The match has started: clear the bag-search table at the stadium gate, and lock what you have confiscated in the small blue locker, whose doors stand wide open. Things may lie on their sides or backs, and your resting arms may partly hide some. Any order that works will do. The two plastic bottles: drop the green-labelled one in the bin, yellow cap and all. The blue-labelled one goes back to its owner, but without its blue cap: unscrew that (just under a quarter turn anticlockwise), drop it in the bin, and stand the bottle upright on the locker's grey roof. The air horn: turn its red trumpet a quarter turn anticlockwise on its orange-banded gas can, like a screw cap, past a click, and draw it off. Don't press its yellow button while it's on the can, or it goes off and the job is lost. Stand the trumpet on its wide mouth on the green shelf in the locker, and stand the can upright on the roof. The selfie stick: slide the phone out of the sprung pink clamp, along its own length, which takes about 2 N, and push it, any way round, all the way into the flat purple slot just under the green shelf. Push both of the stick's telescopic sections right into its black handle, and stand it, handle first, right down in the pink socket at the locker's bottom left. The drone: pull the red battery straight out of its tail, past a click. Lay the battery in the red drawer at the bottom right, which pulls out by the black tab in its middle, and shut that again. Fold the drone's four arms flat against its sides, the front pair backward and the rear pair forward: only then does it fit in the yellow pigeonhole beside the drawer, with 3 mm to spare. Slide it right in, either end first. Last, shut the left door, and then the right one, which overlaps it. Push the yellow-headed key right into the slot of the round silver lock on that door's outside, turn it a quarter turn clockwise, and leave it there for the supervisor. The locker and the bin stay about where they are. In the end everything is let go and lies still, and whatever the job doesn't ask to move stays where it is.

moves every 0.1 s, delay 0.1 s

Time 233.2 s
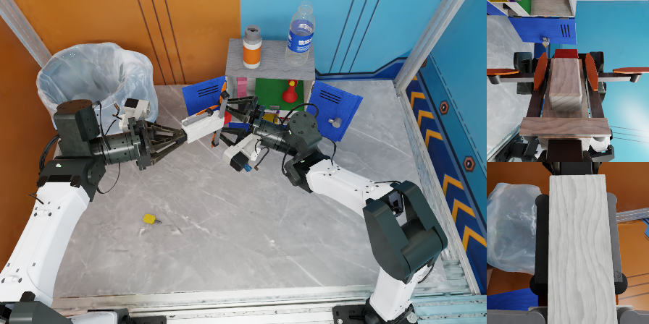C562 R484645353406487530517402510091 L467639337593518532517402508022

R484490478503492500500
R484490478503492500500
R485490478503491500500
R485490477503491500500
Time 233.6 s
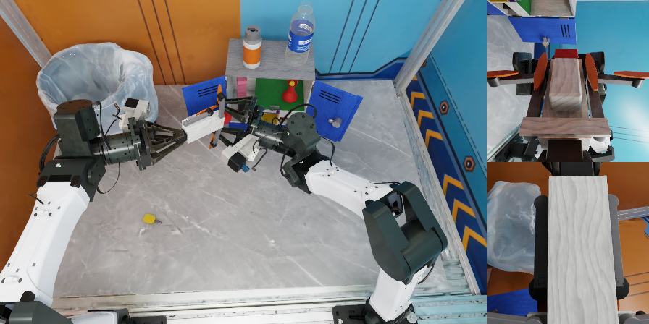C562 R484645353406486531517402509091 L467639337593518532517402508022

R485490477503491499500
R485490477503491499500
R486491479503492500500
R487491480503492500500
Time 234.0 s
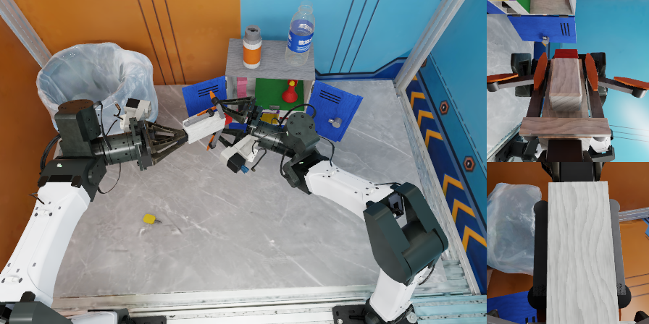C562 R483645352406487531517402509091 L468639337593518531517402508022

R490493484503493500500 L498501502
R493494487502494500500 L498501502
R496495492501496500500 L497501503
R499497497 L497501503
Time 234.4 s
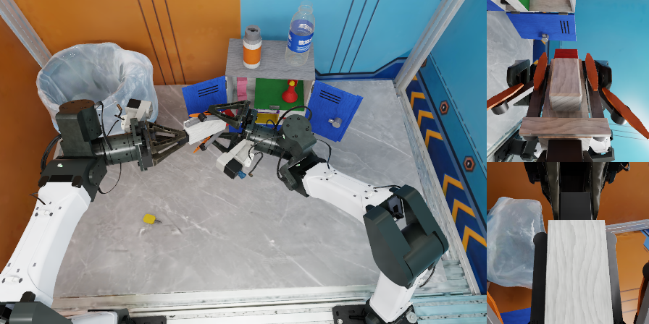C562 R480644347404487525516402508092 L468639337594518530516402508022

R502498502 L497501503
R504498505 L497501503
R505498507 L498501503
R504498507 L498501502
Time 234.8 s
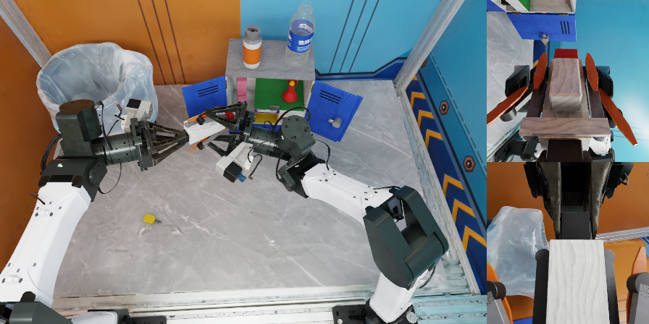C562 R479643345403487521515402508092 L468639337593518531516402508022

R504498507 L499501502
R504498507
R504498507
R504499506
R503499504
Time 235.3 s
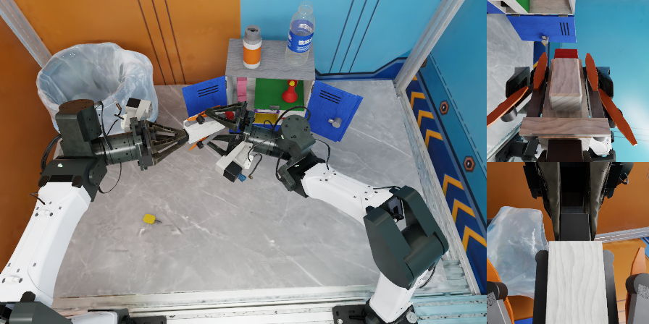C562 R479643345403487521515402508092 L468639337593518531517402507022

R502499503
R502499503
R502499503
R502499503
R502499500501501501500
R503499497502500501500
R503498494
R502499494
R502499494
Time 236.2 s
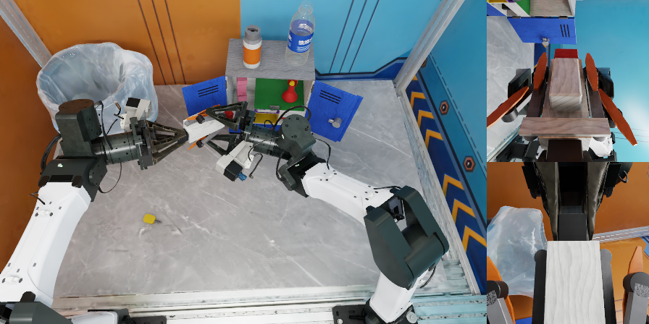C562 R479643346403487522516402509092 L468639337593518532517402507022

R502500495
R502501496
R502501496
R501501497
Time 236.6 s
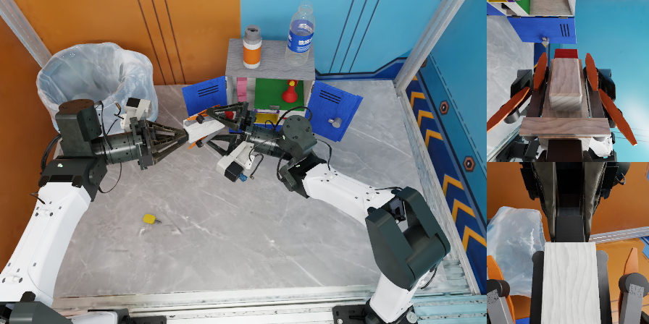C562 R480642345403486521516402508092 L468639337593518532517402507022

R500501498
hold
R500501499500499500460
R500501499500499500460
